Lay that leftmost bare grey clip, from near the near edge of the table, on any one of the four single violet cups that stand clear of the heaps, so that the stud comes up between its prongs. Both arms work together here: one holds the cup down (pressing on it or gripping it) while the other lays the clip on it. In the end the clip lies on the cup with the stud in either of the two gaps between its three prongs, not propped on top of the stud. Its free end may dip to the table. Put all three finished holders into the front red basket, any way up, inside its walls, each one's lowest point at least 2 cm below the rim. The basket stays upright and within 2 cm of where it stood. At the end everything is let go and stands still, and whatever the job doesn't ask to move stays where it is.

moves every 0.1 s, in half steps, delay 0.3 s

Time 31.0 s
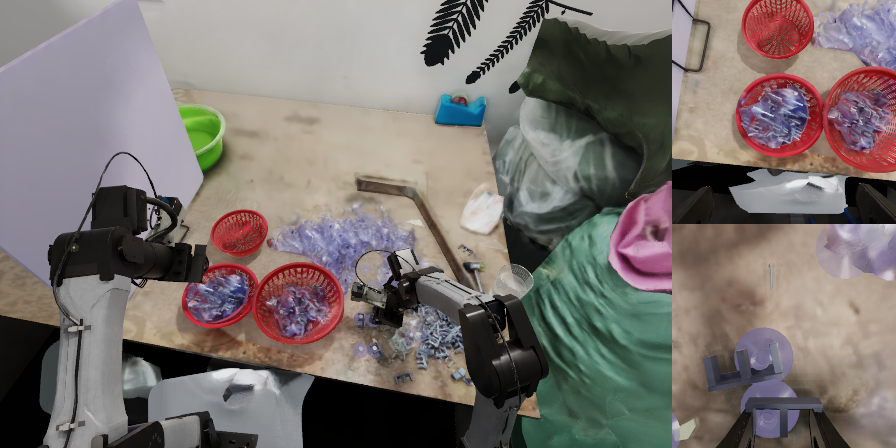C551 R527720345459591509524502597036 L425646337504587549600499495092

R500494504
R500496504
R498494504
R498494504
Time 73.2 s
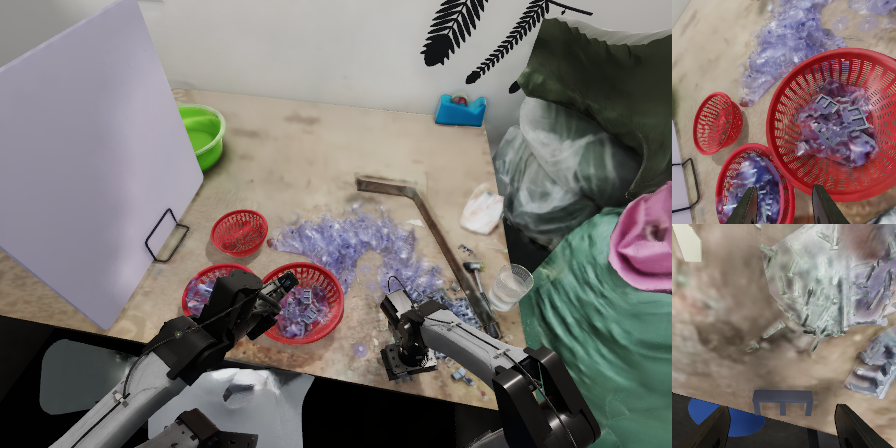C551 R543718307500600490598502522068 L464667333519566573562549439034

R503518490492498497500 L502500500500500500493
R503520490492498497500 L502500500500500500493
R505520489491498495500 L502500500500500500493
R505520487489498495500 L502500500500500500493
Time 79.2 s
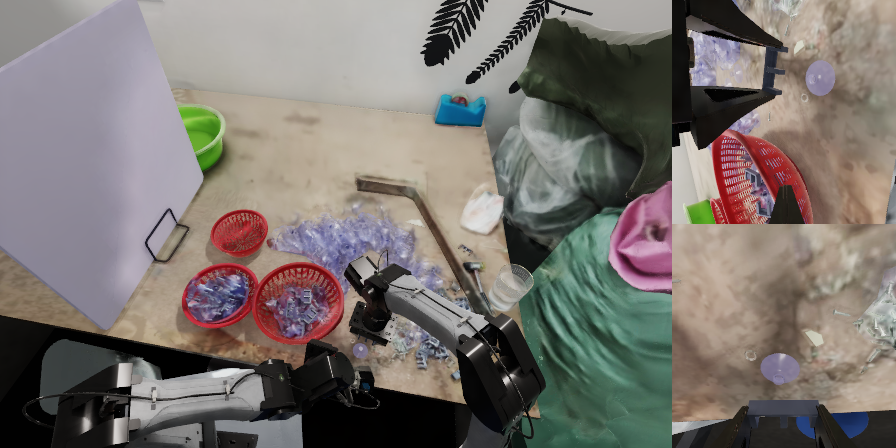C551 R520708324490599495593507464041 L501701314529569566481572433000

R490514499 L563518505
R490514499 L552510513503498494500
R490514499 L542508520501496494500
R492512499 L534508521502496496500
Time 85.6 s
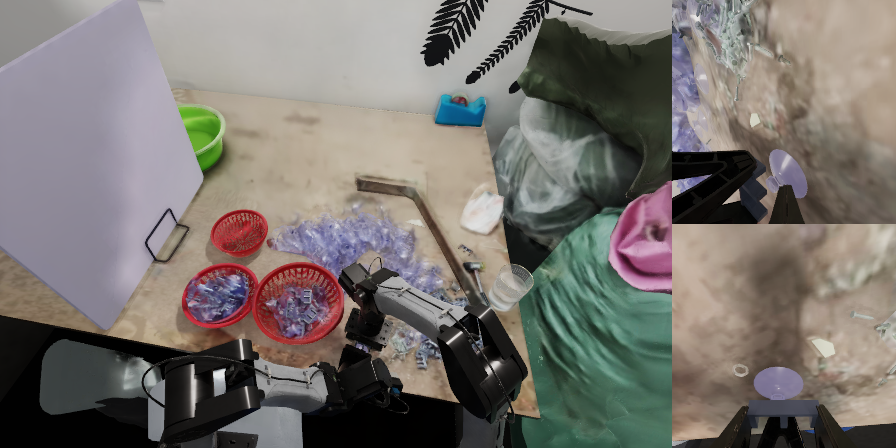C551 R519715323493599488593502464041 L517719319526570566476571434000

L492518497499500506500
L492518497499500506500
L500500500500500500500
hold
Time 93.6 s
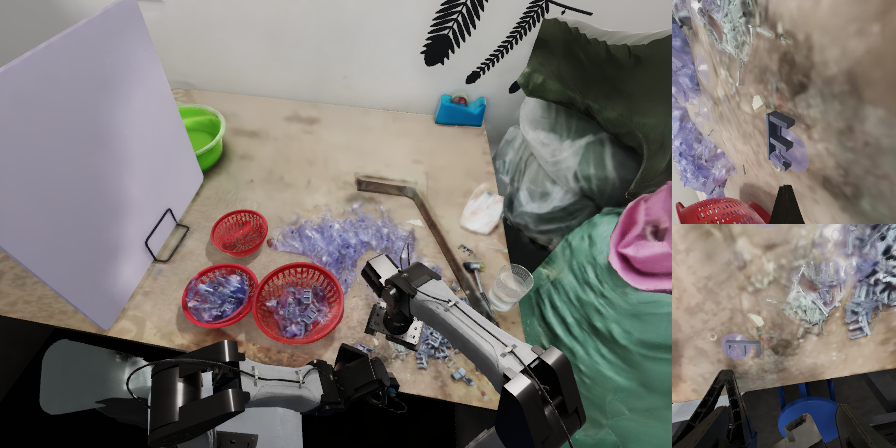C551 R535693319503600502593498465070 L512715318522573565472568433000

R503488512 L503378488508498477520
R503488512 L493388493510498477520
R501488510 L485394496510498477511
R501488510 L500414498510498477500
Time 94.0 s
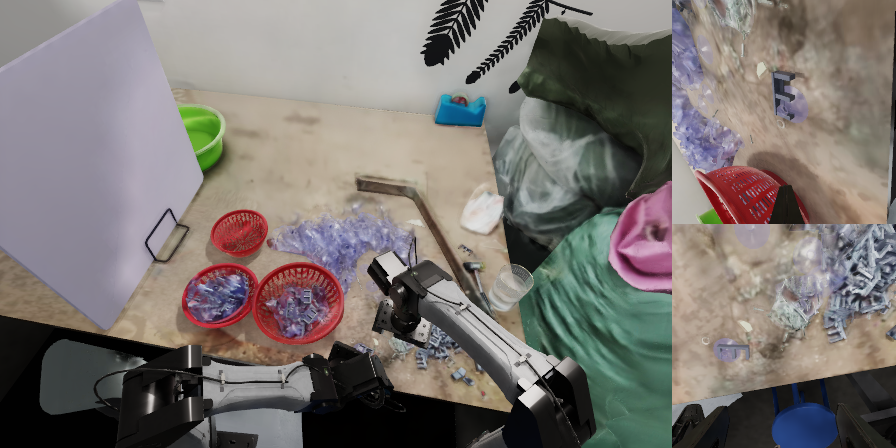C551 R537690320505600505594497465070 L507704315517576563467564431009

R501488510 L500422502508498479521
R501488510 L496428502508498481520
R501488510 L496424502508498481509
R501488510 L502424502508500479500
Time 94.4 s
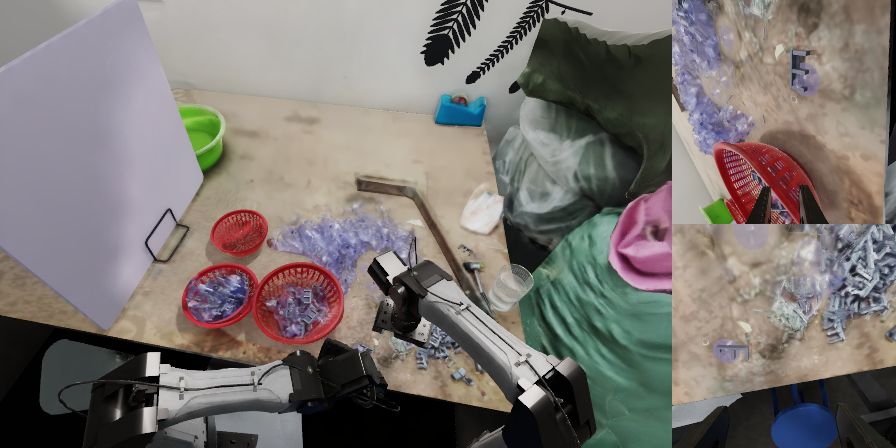C551 R537690320505600505594497465070 L503697313518576563468565431031

R501490510 L504432504508500479500
R501494506 L505436506508500481500
L503438506508500481500
L502438504508500483500
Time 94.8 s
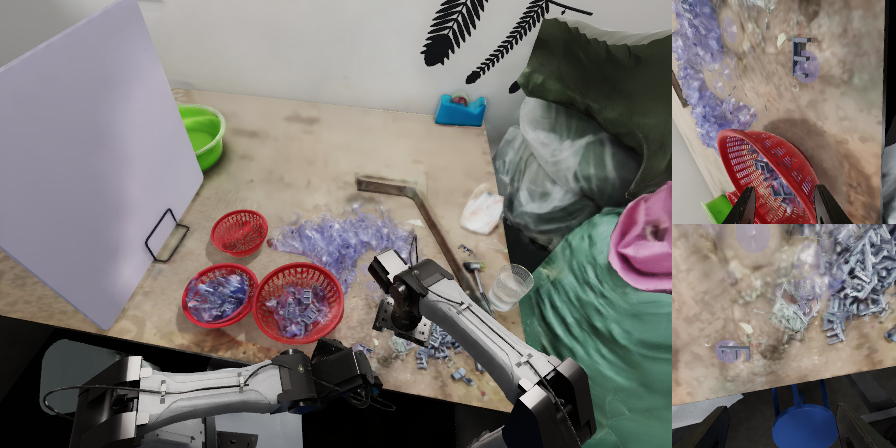C551 R537689321505600506593497465070 L500693313519575563469566431039

L502438504508500481500
L507442505508500481500
L509446505508500481500
L511450505506500483500
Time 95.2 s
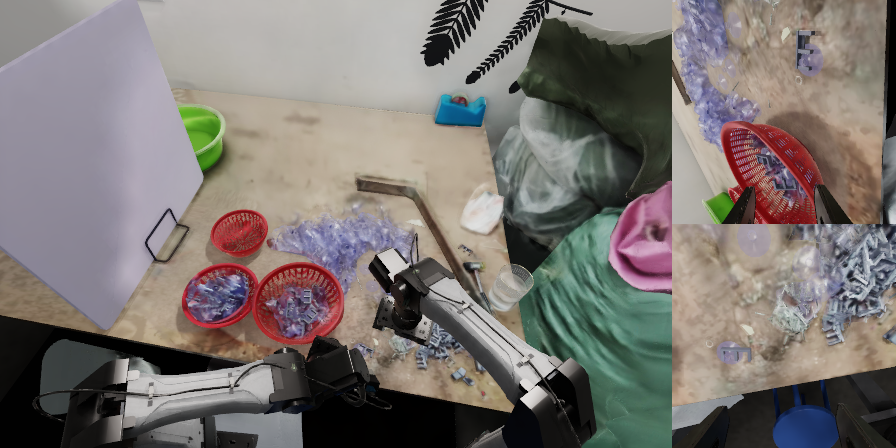C551 R537689321505600507593497464070 L498691313518575563469566431039

L511452505506500483500
L513452505506500483500
L513452505506500483500
L513452505506500483500
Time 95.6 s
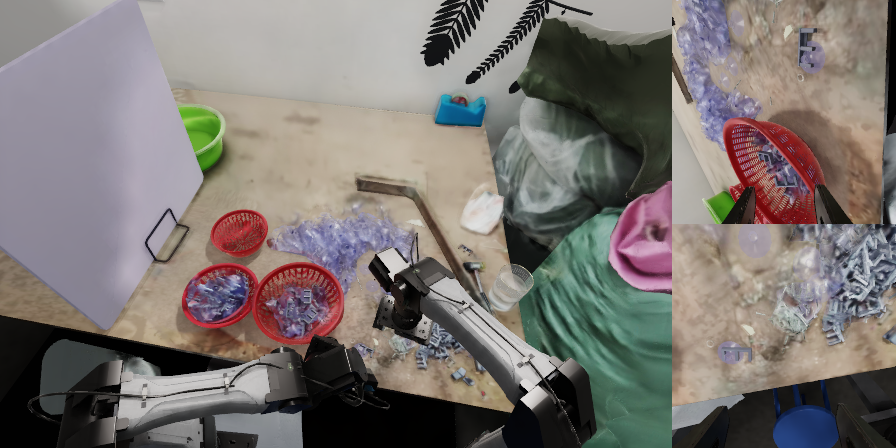C551 R537688321505600507593498464070 L498690313519575564469566431039

L513452505506500483500
L513452505508500483500
L515452504508500483500
L515452504508500483500
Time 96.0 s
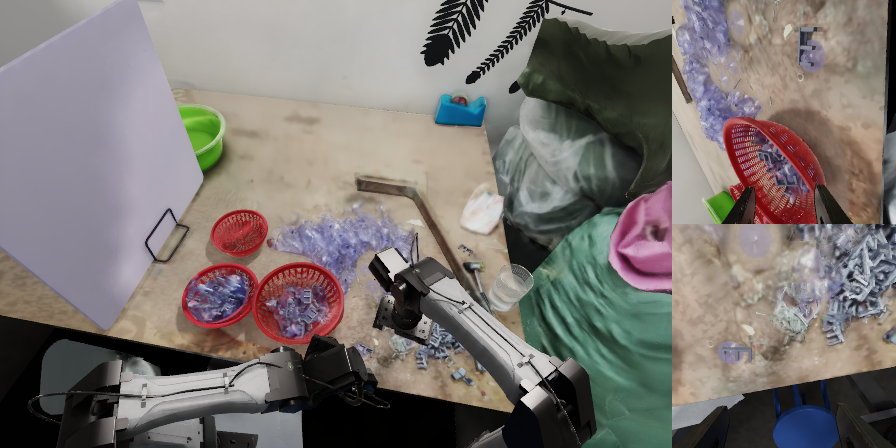C551 R537688321505600507593498464070 L498690313518575563469566431039

L515452504508500483500
L513454505508500483500
L513454505508500483500
L513458505506500485500
L511464505507500487500
L510466503507500487500
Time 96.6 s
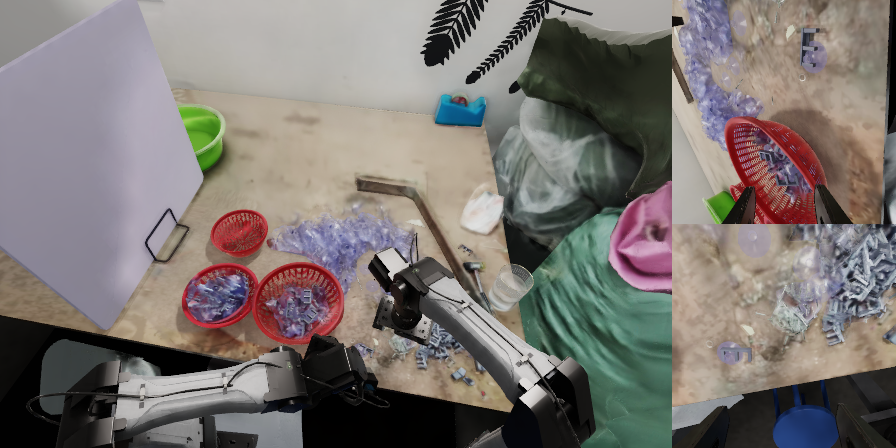C551 R537689321505600506593497464070 L498688313520574564470567432039

L508468503505500487500
L508468503505500487500
L508468503505500487500
L508468503505500487500
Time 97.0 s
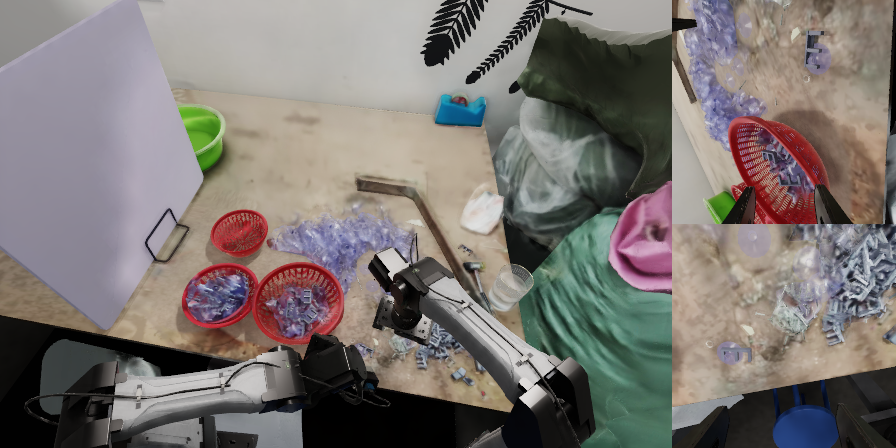C551 R537689321505600506593497464070 L498688313520574564471567432039

L508468503505500487500
L508474503505500489500
L506484503503500494500
L502494502
L502496502
L502496502
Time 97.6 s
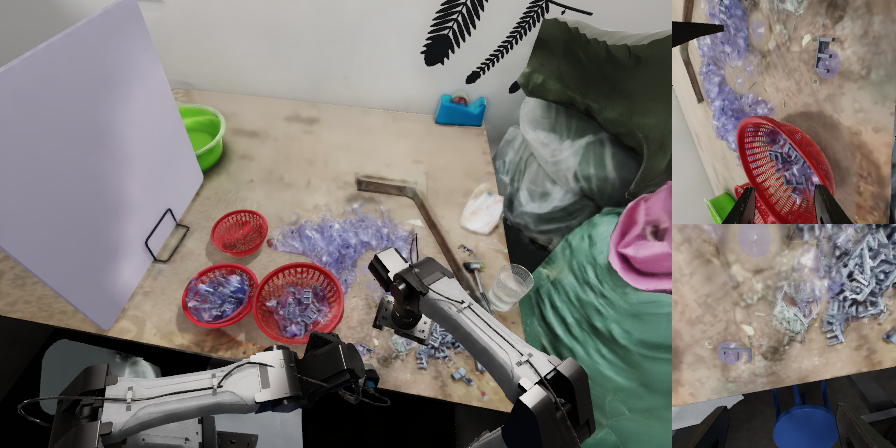C551 R537689321505600506593497464070 L499684313524572565474569433039

hold
hold
hold
hold
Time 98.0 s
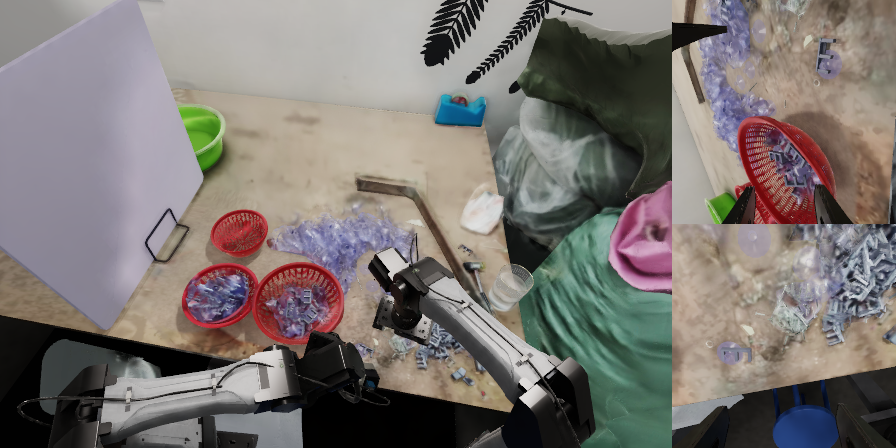C551 R537689321505600506593497464070 L499684313524572565474569433039

hold
hold
hold
hold
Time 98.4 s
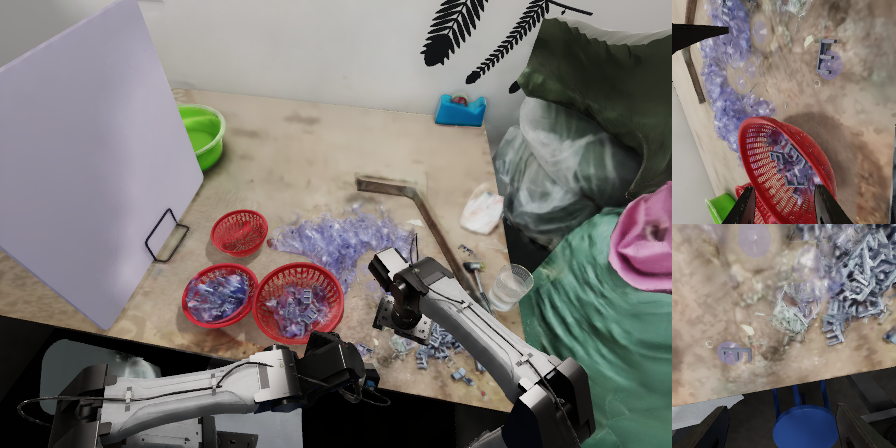C551 R537689321505600506593497464070 L499684313524572565474569433039

hold
hold
hold
hold
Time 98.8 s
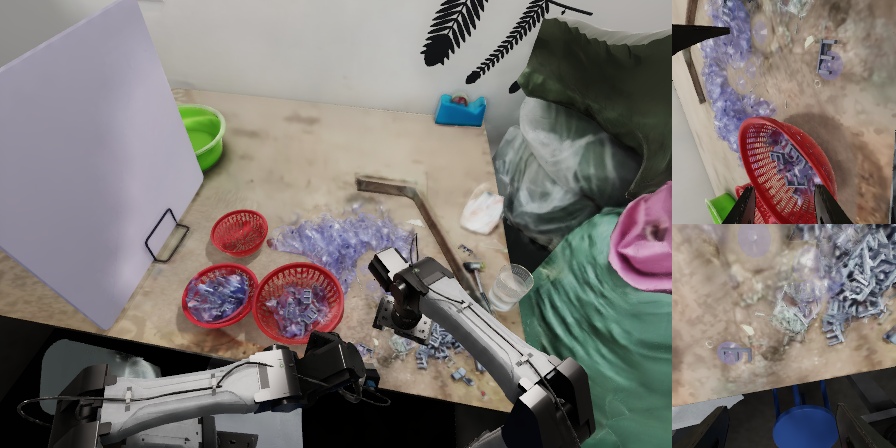C551 R537689321505600506593497464070 L499684313524572565474570433039

done
